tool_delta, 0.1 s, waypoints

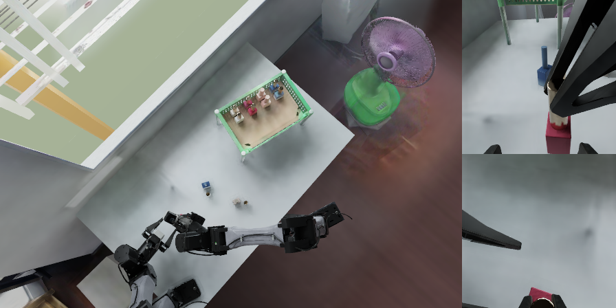R -190 1206 -30, -63 69 36, 49 0 87, 16. L -230 1231 -50, 60 19 77, 78 6 -62, 58. Camera 1322, 0 99 17, 100 0 0

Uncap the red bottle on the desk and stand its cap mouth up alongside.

R510502498501503501484 L500508532485499498501
